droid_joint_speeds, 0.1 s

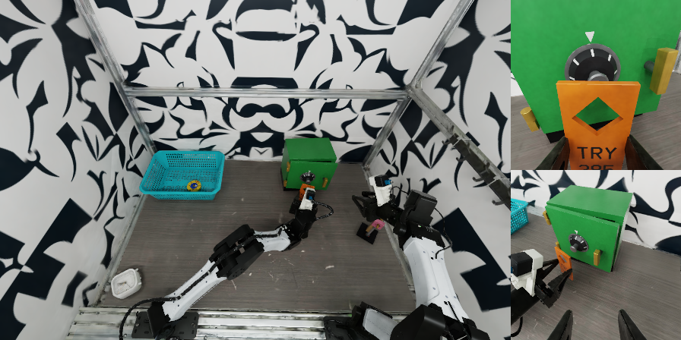R joints -24 71 54 -19 -44 -25, 360 -336 253, 81 39 -43, 42 -91 -2, 42. L joints -57 153 108 38 -43 0, 459 -184 102, 97 -23 -8, -23 -97 -8, 51. Camera -60 27 873, 65 0 -76, 2 -100 1

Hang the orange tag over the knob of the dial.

[0.00, 0.00, 0.00, 0.00, 0.00, 0.00, 0.55, 0.02, 0.18, 0.31, 0.05, -0.03, -0.01, 0.53]
